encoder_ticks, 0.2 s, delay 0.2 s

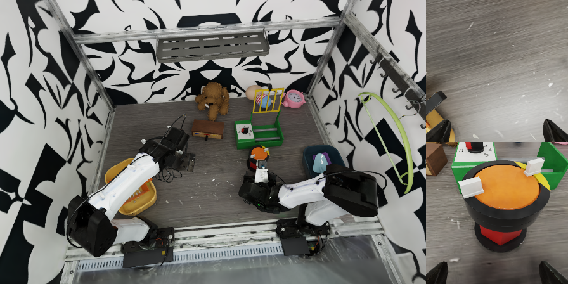R joints 65 79 18 3 57 53, 223 -157 63, 87 -9 -48, -10 -100 2, 85. L joints -38 72 60 -55 -9 -20, 250 163 171, 40 -9 -91, -22 -98 0, 85. Camera -181 50 940, 56 -3 -83, -8 -100 -2
2788,2943,2250,2078,2697,2648,85,1619,2867,2732,1423,1943,1817,85

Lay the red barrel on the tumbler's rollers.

2747,2904,2205,2190,2705,2545,85,1619,2867,2732,1423,1943,1817,86
